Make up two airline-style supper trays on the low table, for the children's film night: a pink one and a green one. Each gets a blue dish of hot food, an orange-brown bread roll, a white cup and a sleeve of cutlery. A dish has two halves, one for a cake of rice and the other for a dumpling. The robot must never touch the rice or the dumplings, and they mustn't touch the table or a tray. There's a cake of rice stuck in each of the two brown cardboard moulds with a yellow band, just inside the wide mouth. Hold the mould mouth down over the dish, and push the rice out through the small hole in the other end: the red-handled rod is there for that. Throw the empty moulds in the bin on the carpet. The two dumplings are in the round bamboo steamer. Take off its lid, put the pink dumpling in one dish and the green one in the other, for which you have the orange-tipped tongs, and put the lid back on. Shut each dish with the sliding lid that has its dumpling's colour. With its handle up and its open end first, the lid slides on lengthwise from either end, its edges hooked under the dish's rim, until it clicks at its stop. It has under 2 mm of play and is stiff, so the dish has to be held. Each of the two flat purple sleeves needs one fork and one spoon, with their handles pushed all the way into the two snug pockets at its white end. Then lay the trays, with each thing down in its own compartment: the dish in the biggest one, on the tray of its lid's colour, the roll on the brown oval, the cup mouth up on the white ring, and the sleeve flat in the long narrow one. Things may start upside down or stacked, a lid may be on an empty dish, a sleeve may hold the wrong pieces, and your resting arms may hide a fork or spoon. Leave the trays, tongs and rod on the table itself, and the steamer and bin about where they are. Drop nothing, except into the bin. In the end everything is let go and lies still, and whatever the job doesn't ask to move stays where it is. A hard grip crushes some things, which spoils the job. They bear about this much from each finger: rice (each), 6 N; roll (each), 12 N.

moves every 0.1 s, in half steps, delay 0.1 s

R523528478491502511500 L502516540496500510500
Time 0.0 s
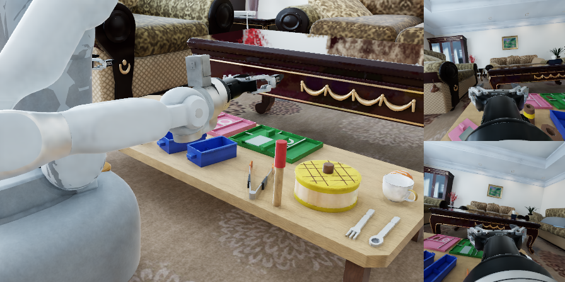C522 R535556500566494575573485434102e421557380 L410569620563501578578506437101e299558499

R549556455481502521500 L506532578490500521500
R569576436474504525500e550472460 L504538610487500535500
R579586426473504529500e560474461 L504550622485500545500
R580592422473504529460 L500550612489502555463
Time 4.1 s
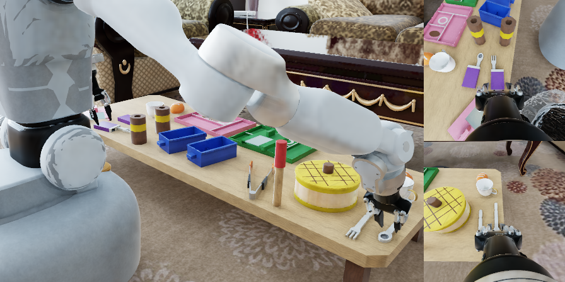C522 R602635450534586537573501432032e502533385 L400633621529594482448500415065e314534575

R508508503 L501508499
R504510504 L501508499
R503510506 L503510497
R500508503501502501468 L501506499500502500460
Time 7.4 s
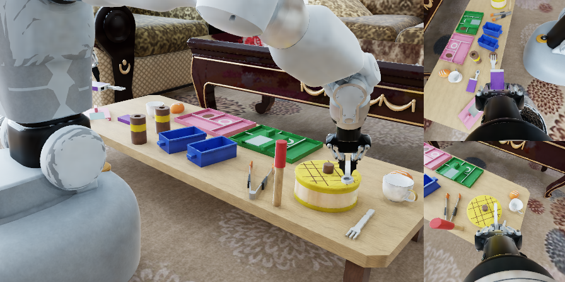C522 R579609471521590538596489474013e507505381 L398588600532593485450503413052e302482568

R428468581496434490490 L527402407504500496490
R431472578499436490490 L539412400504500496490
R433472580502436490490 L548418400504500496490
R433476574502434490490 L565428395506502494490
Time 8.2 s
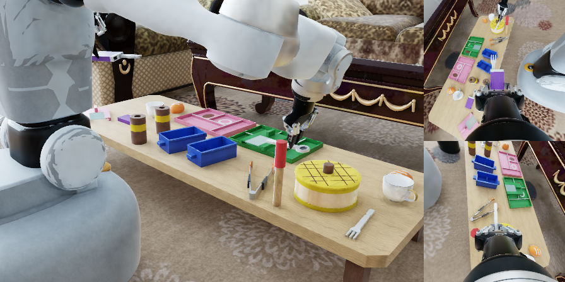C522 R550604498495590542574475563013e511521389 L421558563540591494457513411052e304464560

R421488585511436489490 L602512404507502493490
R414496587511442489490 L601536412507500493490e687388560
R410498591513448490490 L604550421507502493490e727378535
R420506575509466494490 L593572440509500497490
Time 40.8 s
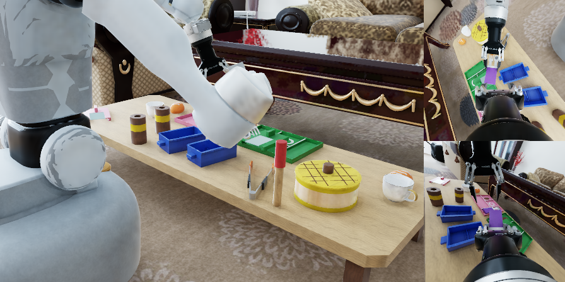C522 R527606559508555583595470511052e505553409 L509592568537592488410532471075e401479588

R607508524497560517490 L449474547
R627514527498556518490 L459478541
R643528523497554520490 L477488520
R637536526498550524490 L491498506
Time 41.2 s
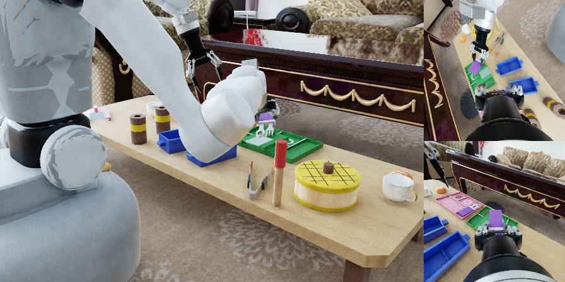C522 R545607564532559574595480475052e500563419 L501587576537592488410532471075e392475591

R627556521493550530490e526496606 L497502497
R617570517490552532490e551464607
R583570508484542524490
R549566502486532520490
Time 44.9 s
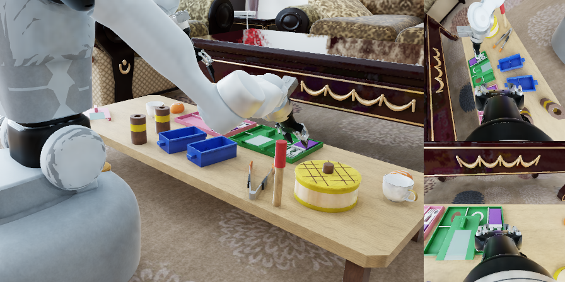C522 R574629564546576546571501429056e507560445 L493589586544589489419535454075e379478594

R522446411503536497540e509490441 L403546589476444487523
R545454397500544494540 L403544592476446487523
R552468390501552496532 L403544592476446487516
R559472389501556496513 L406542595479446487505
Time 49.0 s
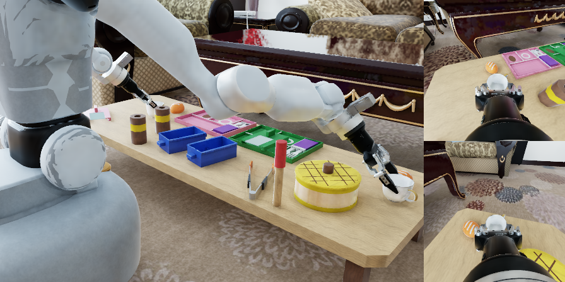C522 R624628487562570466451501413074e508557457 L445628656562571534547500412073e345509597

R500500500500500500492 L500500500500500500492
R500500500500500500492 L500500500500500500492
R500476500500500500492 L500480500500500500492
R500454500 L500458500
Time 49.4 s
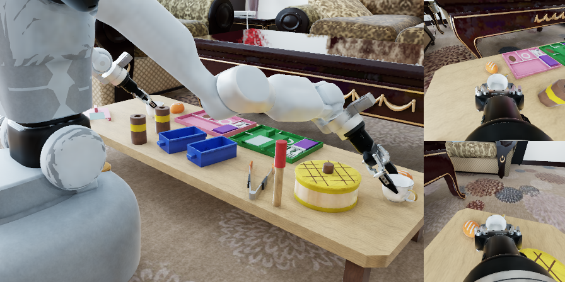C522 R623628487562571465451500413073e508558456 L445628656562571534548500412073e344508596

R488442534501492499490 L523444500
R471448565501486499490 L545442495
R451462601501476499490 L585450484500492497490
R441468622501468499490 L613454482500486497490
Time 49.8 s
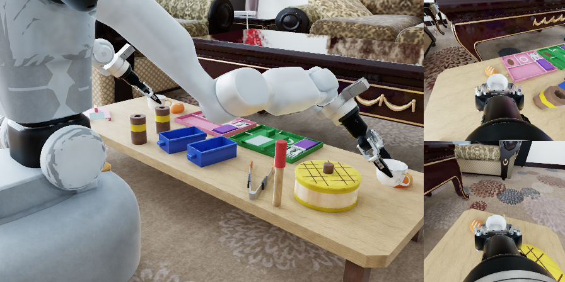C522 R620619492563571467454500411073e507559454 L447620656561572534548501412073e342505596

R433480632501458499490 L635468466500482497490
R435484628501454499490e465532501 L632478472500476497490
R432492625501448501490e466530494 L631496465500480497490
R431496626504446501490 L628504473501482499490
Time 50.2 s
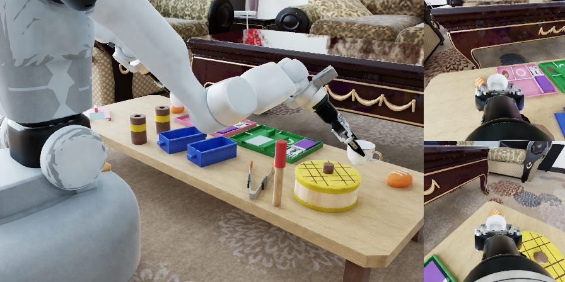C522 R606615520570571490486499401073e502564453 L473615651555571544562501422073e361507599

R435498622501444499490 L625510476500488500490
R435502622500440497490 L628510476500492497490
R435504619499442499490 L618508483500494497490
R435506617499444499490 L612508483e609520466
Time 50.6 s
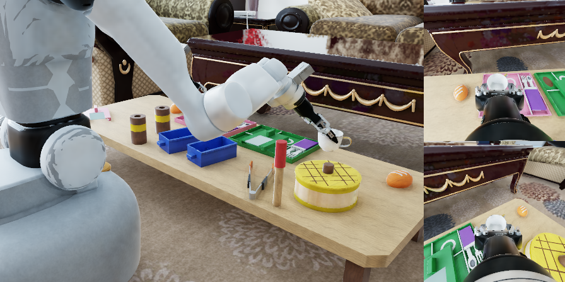C522 R591616547568571520528501404073e501566450 L498617645551571548568500427073e384513596

R436504621501448499490e534470509 L592502491e594510467
R439504615501454499490e534464523 L576498495
R443502614499462499490 L538498502
R442502612499468499490 L513498502
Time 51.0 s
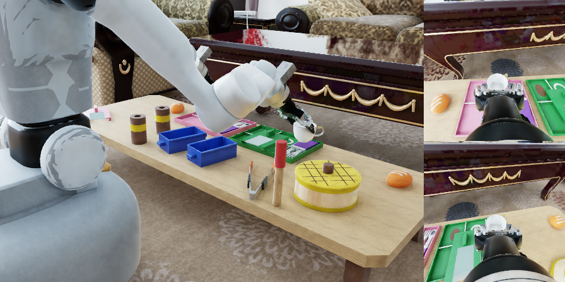C522 R579618569557571542558502418073e505561451 L515618642551571548569500427073e401515591

R448498598501476499490 L500498506
R462500576499484499490 L500498503
R484498538499492499490e511478528
R497496514e513482507 Le507492499
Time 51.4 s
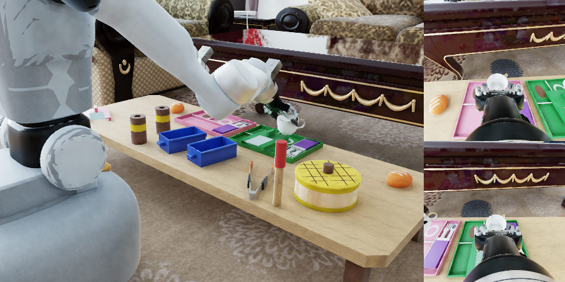C522 R568619588549571551572501430073e505558463 L516618642551571548569500427073e402516590

R509496497 Le507492499
R504496501 L504494501
R503494503 L504494501
R503494503
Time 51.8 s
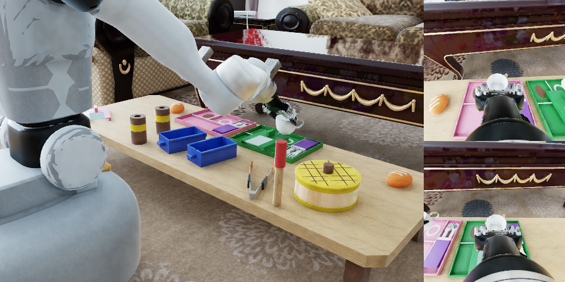C522 R567619590548571551572500431073e507556464 L516618642551571549569500428073e402515590

R501496501
hold
hold
hold
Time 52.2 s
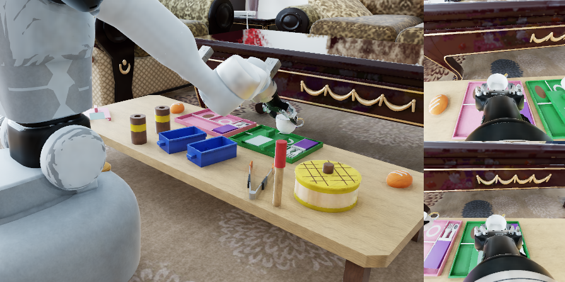C522 R567619590549571551572500431073e507556464 L516618642551571549569500428073e403515590

hold
R501516501 L499518496503498500490
R500534503501500499490 L496534493504498499490
R499544501 L494548489
R496542499 L493542496
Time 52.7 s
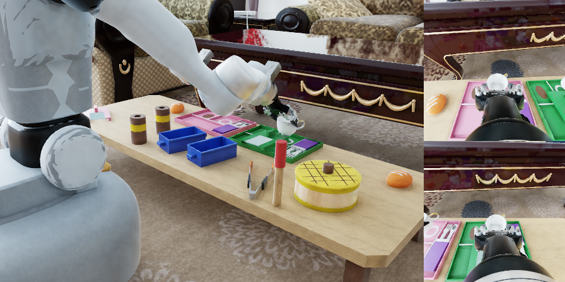C522 R568621591549569553572501431073e507556464 L516621641551570550570500428073e404517589

R493536496e506492503 L497524500
R489534491e508490500 L497516500
R486532489494498503514 L499510499500500500514e510496496
R486532489494498503514 L497506500500500500514e509494497
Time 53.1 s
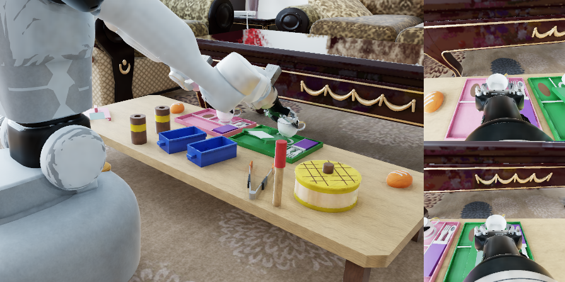C522 R569623592550568553572501431074e507555466 L516626641551570550570500428074e405520588

R490526490496498501511 L497502500501500501511
R497508497 L497504500
R497506497 L497504497
R497506497 L497506497
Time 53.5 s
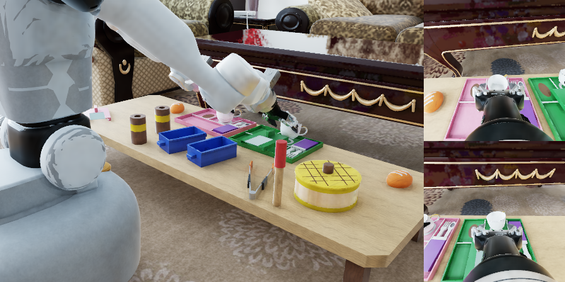C522 R568626591549569553573501431086e507556465 L516625642551569551570501429086e406519587

R497506497 L497506497
R499504499 L497504497
L497504497
L499504499
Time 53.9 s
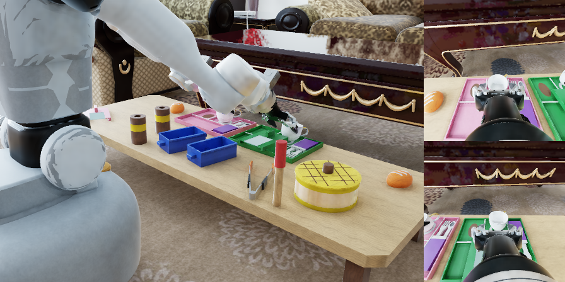C522 R567627591549570552573501431086e507556465 L516626642551569551570501429086e406519587

hold
hold
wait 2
R485476484 L485476484
R469454469 L469452469
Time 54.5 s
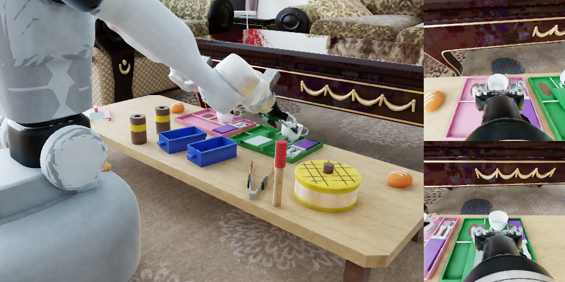C522 R567626590549570552573500431086e507556464 L515626641551570551570501429086e405518588

R462436464 L465436459
R458432466 L465436456
R496448442503504503500e526484432 L435456482500492497500
R534464417503510503500e532474424 L408470514503482497500
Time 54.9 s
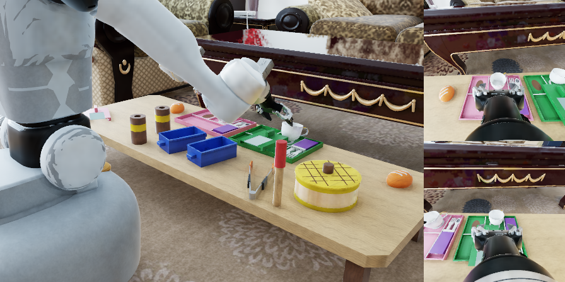C522 R561616581549570551572501431086e510556452 L507615635550569552571501430086e395509594

R571478398499516499500 L389498544503476500494
R570488400499518501500 L393508557501474499494
R580496399500526503500 L394524572503472497500
R587500401500530503500 L400536578503472497500
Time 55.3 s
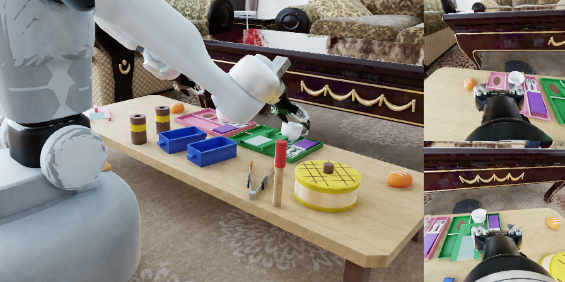C522 R574613561554571544563500422086e514552439 L485614645541567562583501444081e383507597

R587508406499532504500 L404542577501472499500
R596510404499534504500e509484480 L409536581504472499500
R597514405499534504500e510484487 L424526566504476499500
R600514405497534503500 L436518552501480499500
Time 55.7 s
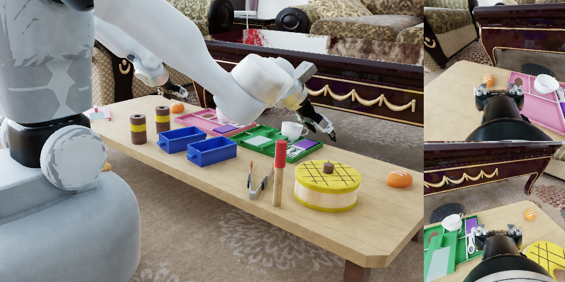C522 R589615544559574533547502412086e515551433 L469620659531565569591501459080e378511598

R599514409499532504500 L467506529501490499500
R602514406500530503500 L489500511
R597512408500524503500 Le511486500
R592514408499522501500 Le514484500
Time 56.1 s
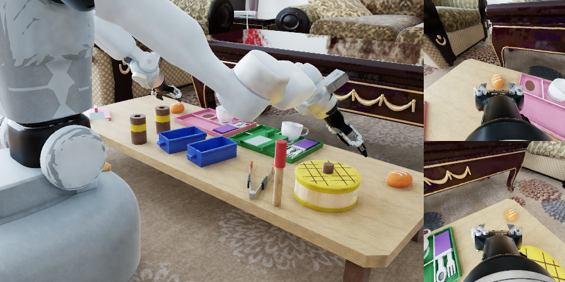C522 R610620523563576517525501403086e516549434 L460623665525565572594500467080e376513598

R577506422499516501500 L504496501
R563504436500512500500 L503496503
R537498464500506500500
R514496486
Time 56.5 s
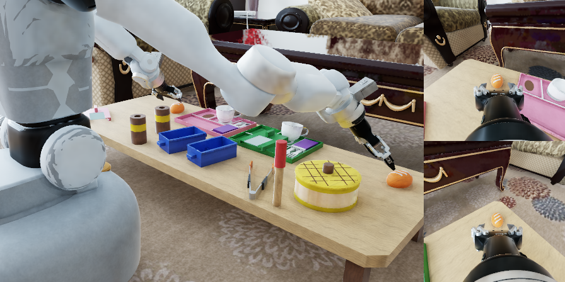C522 R623622510564577510515500401086e518546434 L461623665525564572594500466080e377512598

R503494500
R503494500
R503494500 L503496500
R504496499
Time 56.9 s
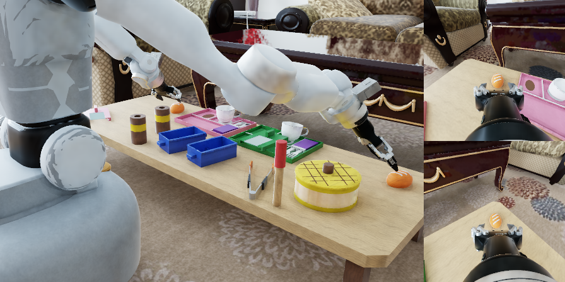C522 R624622509563577510515500401086e518546434 L460623665525564572594501467080e377512598

R503496500
hold
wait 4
R513518502500508500500 L506518511
R525536503500516500500 L511534523500504500500
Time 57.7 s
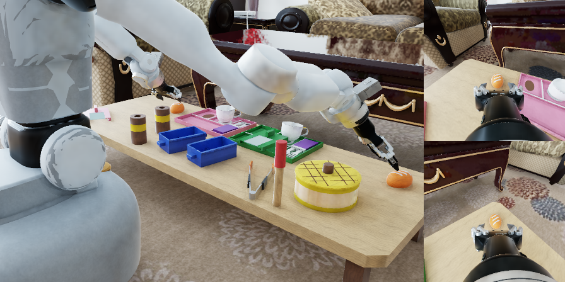C522 R625622509564577509514500401086e518546435 L461623666525564572594500466080e378512598

R528546506500514500500 L507540530
R528544500500508500500 L502534534
R530538493 L508528531
R528536495 L507528530e534516489
